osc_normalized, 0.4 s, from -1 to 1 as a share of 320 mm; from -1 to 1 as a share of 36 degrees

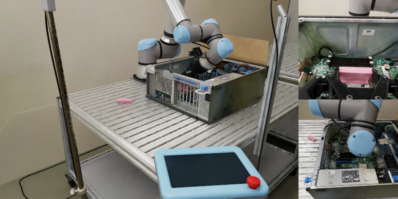R 349 -41 92, -74 2 -68, 2 100 0, 74. Camera 1218 -1045 525, -70 61 -39, 66 75 0

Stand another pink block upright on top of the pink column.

[-0.001, -0.002, -0.003, -0.001, -0.004, 0.000, -0.98]
